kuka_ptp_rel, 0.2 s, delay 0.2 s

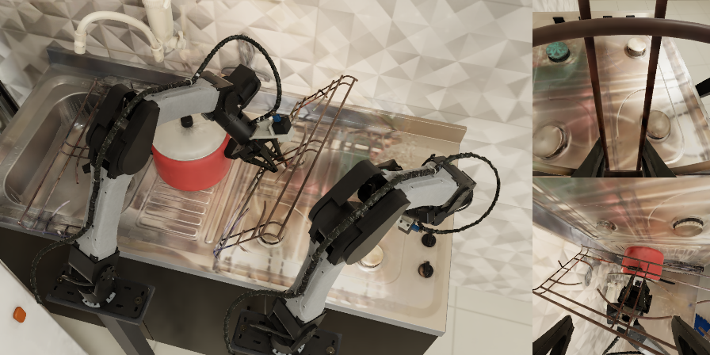R joints -41 105 74 -74 -57 58, 309 -281 198, 44 73 -53, -90 39 -21, 92. L joints -23 121 92 -49 48 67, 355 -88 157, -16 -74 -66, -99 14 8, 32. Camera -329 -245 1112, 55 14 -82, 25 -97 0

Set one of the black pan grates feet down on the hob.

R: PTP_REL {A1 -0.93, A2 0.64, A3 0.55, A4 0.02, A5 1.00, A6 -1.02}
R: GRIP(92.0)
L: PTP_REL {A1 -3.05, A2 1.51, A3 1.98, A4 -2.10, A5 -7.70, A6 -2.66}
L: GRIP(0.0)
